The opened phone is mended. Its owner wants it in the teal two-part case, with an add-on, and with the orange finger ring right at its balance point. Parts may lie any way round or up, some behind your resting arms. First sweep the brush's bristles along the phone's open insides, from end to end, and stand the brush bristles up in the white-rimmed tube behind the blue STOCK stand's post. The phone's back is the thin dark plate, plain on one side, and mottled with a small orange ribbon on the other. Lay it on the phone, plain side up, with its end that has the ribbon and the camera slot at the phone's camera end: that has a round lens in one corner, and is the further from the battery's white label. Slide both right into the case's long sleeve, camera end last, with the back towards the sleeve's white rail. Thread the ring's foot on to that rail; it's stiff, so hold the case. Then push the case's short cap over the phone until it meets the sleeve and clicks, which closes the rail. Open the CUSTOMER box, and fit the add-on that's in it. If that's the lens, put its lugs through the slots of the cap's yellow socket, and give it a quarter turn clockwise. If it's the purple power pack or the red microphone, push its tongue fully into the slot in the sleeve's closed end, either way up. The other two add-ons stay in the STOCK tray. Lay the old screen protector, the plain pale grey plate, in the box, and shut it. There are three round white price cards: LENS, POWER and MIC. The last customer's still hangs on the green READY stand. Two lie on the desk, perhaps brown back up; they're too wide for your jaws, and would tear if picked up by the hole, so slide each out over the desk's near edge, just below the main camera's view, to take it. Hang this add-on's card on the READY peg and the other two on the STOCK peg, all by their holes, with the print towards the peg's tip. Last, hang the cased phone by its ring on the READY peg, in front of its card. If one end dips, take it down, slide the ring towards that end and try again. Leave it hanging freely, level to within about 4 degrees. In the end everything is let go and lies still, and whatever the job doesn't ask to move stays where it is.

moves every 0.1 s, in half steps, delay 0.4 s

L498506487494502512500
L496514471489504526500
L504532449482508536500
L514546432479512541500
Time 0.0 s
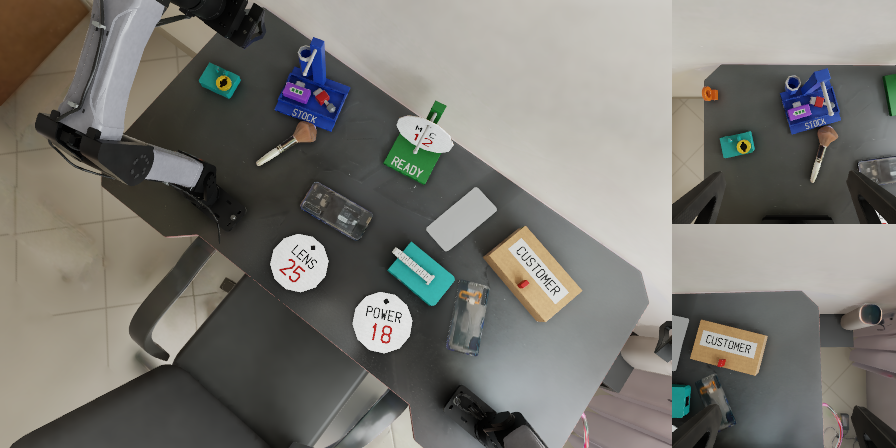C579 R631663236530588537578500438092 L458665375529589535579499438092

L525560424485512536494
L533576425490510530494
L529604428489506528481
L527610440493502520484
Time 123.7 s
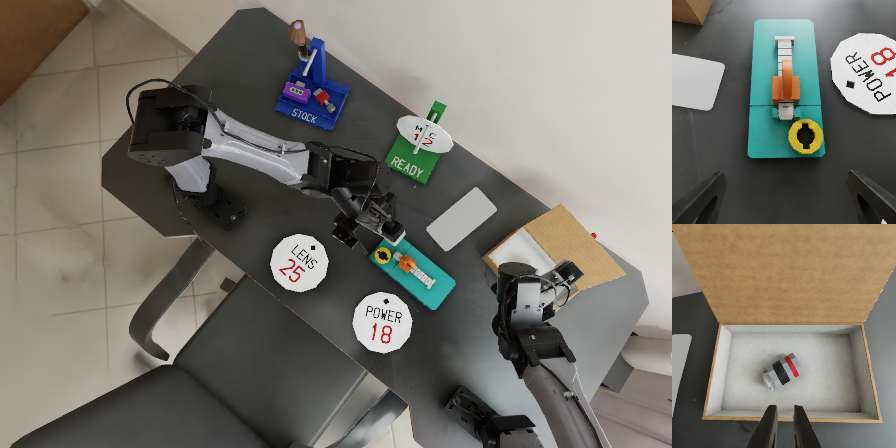C579 R598717262555572543562500421013 L521723288549575456434499425091

hold
R496502511494474502505
R490504523486448508505
R490498527474422505510
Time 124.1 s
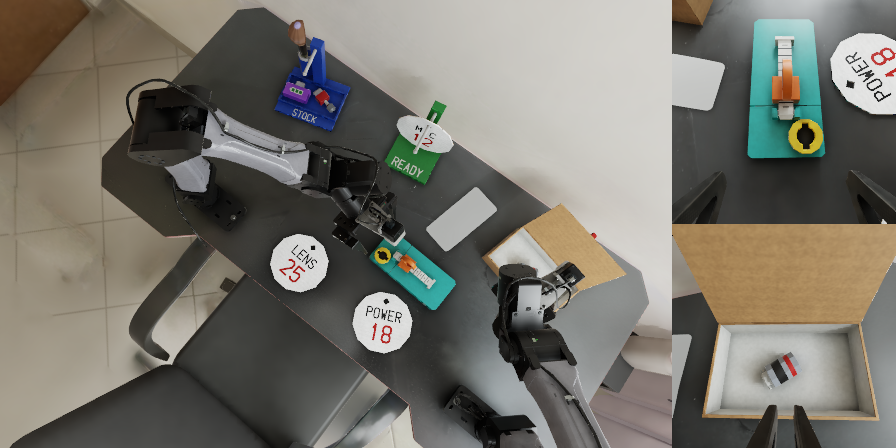C579 R598716262555572543562500421013 L521723288549575456434499425091

R487490535466402501507
R485498534458390497510
R485500534454384495507
R487504532452382493511 L476508521501484512500
R488514524450382493507 L453514541504468522500
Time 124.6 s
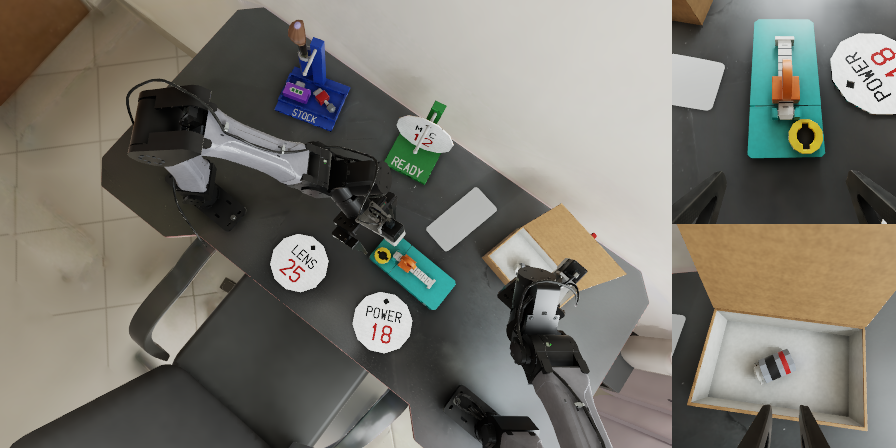C579 R600719261543579544578492437024 L521723288549575456434499425091

R489514518449384496510 L425500559501452532500
R492510516450384497507 L411484577499440536500
R495508516452384499508 L396472591497430540500
R496512511450386500500 L382470599494426542500
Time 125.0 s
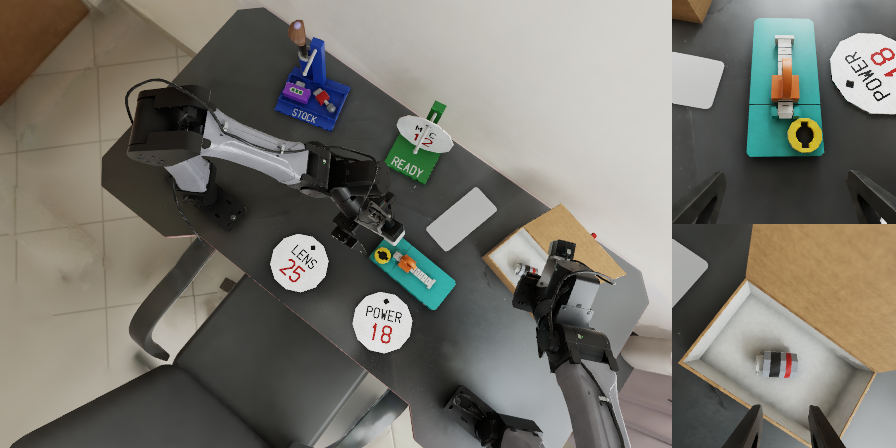C579 R602718263527587541596481477035 L520724288548576456436497423091

R501514504448388497500 L377464600494426542500
R506514501445392494500 L377460600491428542500
R498512501449398496500 L373466594490430543488
R492512506455404497500 L370468590488432544488
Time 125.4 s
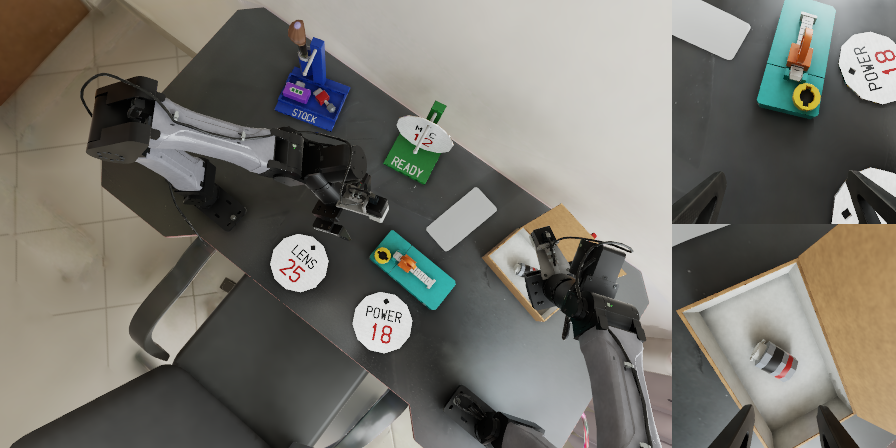C579 R604719266514595527593478530046 L509717297550579466458488410091

R489516506462418499500 L374462585486432541479
R490520507470432500500 L377456580485432539486
R488534507480452503500 L387464576488434537482
R489548508488468504500 L397472570492438536489
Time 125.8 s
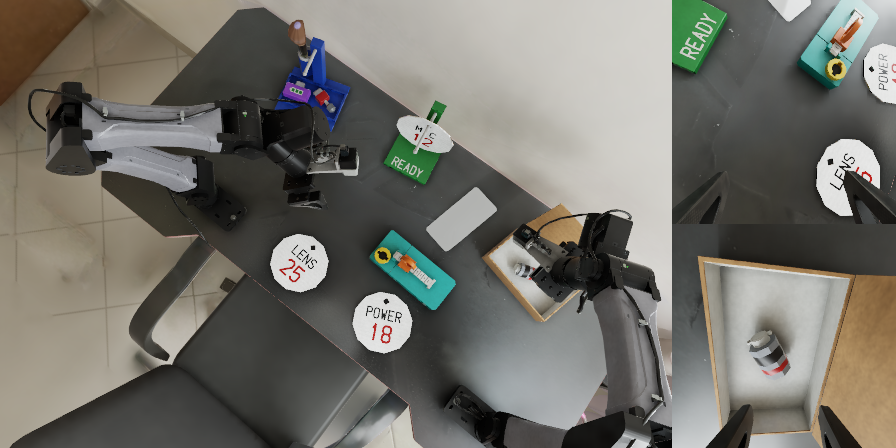C579 R607720269509599509563487577047 L490707313549584479498476403080

R487550502491480504500 L423484553493452530488
R486552498492486506500 L444488542494462525493
R482538493492492506500 L464490519495480516500
R484524495492494506500 L479492506496492511500
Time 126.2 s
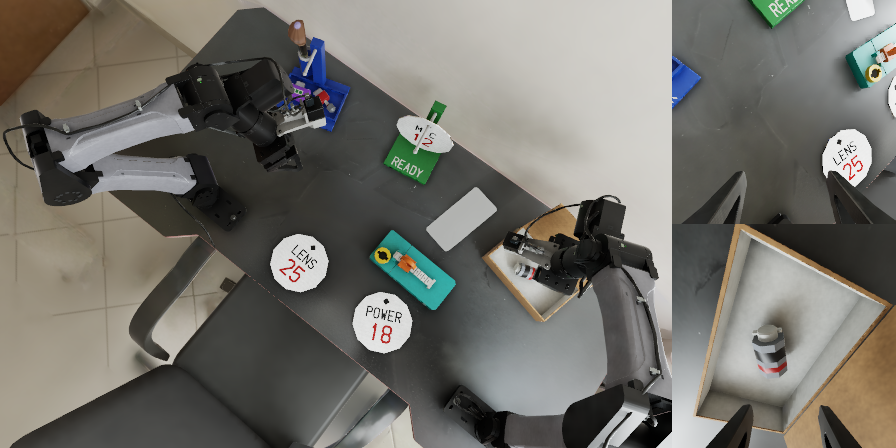C579 R607722270510599501542494590047 L476700328545589490536472411056

R484518499494494505500 L486494501497496510500
R486516501495494506500 L488494501499498508500
R486516501495494506500 L491494502499498506500
R486516501495494506500 L492494503499498506500
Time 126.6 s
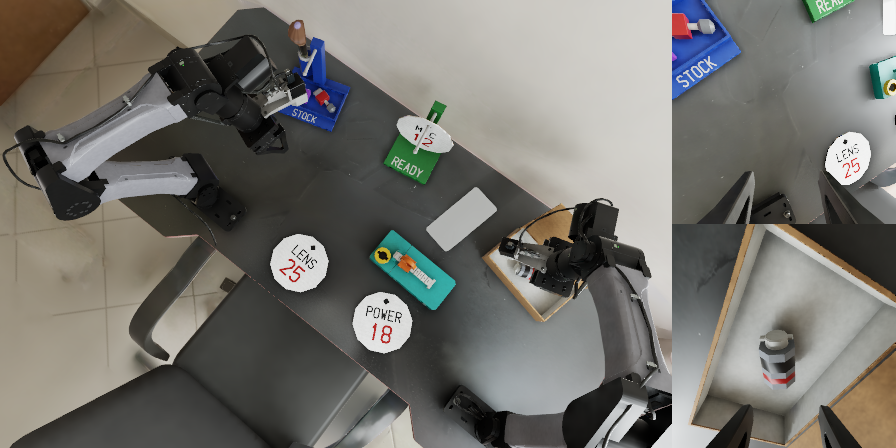C579 R607725269510600500540496591047 L471698332541591493549472417049

R486516501495494506500 L492494503499498506500
R486516501495494506500 L492494503499496506500
R486516501495494506500 L494496505499498506500
R489514498495496504500 L495500504499498506500
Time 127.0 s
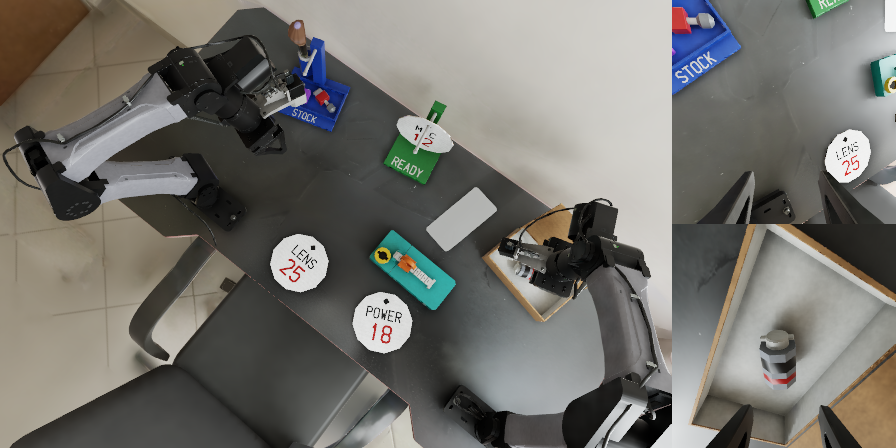C579 R607725268510599500540496592047 L470698331540591493549472418049

R492508499 L495502504
R494504499 L497502502
R497502500
hold
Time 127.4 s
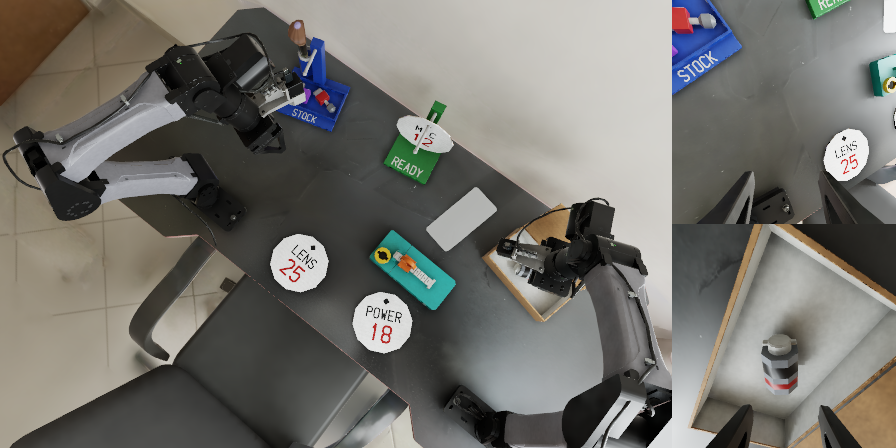C579 R606727268510600498538498592047 L469697332540591492550472418049

hold
hold
hold
hold
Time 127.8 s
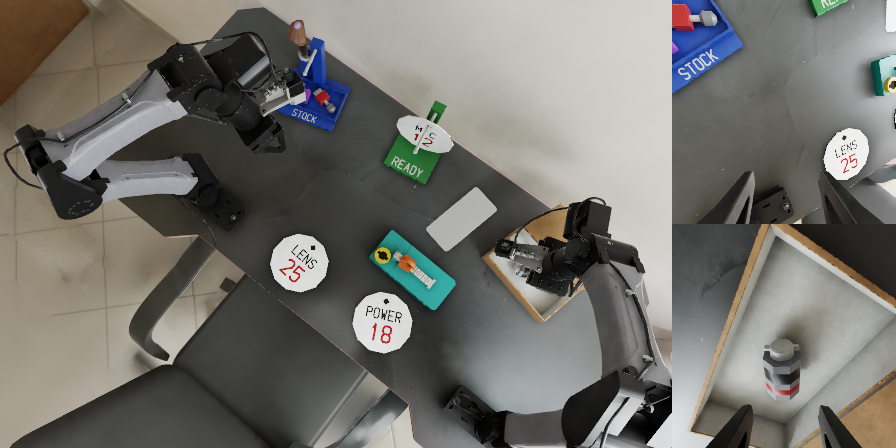C579 R606727268509600498538499593047 L469697332539592492550472418049

hold
R498514504
R496528508503500500500
R495538506
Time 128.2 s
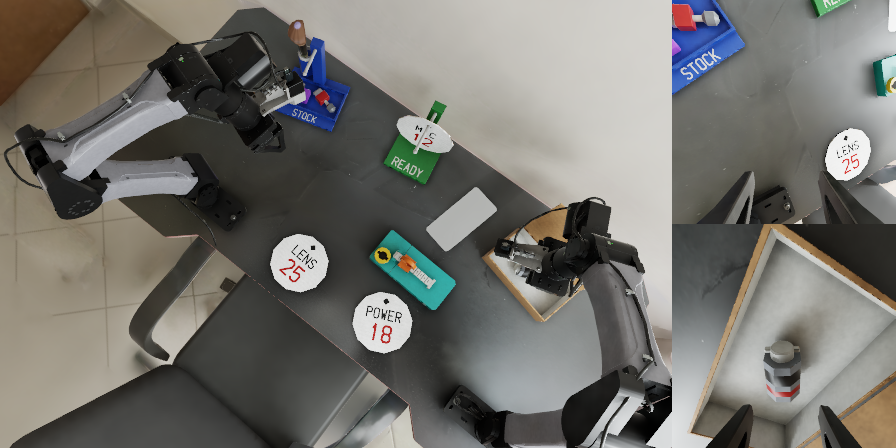C579 R605728268509600497538499593047 L469697332539592493551473418049

R493542508
R496536508504500499500
R497530510
R500518510
R501510512
R501504512
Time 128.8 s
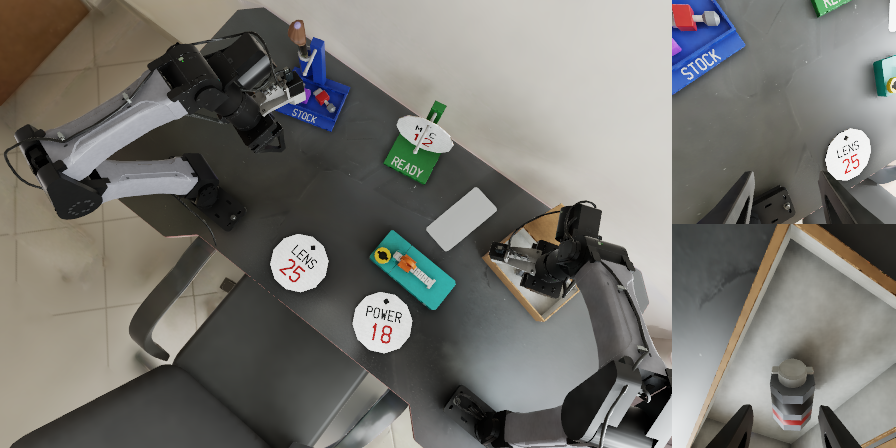C579 R604734267507600495537502593047 L469697332539592493551473418049

R501502512
R502502509
R500502507
R499502506
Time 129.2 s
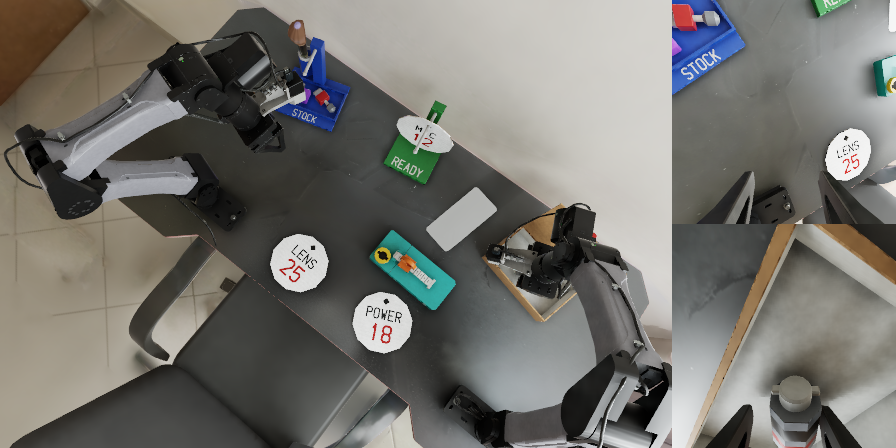C579 R604736267508600496537501593047 L469697332539592493551473418049

R500502503
hold
hold
hold
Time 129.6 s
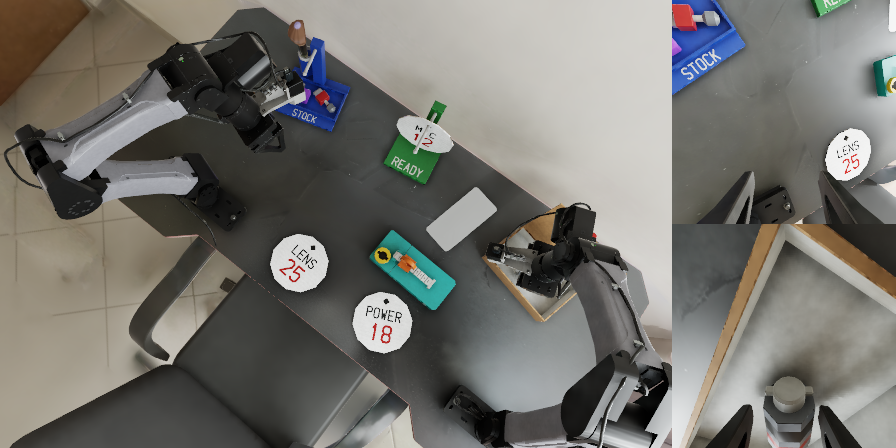C579 R604736268508600497537500593047 L469697332539592493551473418049

hold
hold
R500500500498502501464
R500498500498502501464
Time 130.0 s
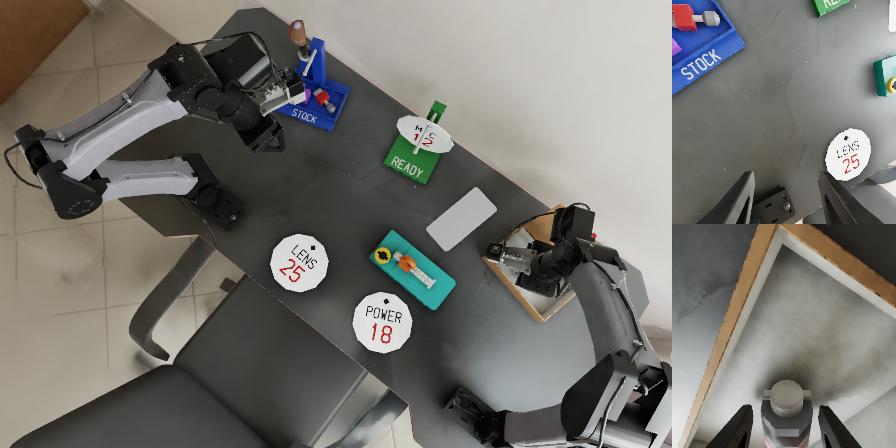C579 R604736268508600498537499593047 L469697332539592493551473418049

R500498500498500501481
R500498500498500501484
R500498500498500501484
R500498500498500501484
hold
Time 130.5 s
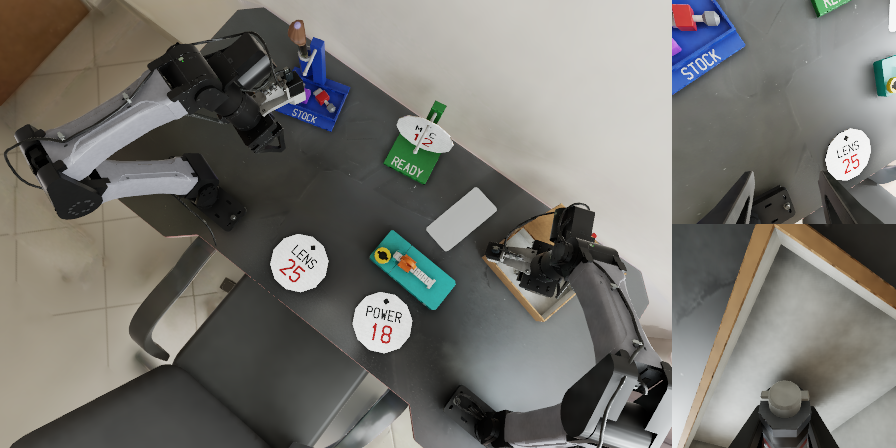C579 R604736268508600498537499593028 L469697332539592493551473418049

hold
hold
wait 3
R500460493498500501490
R498422487496500501490
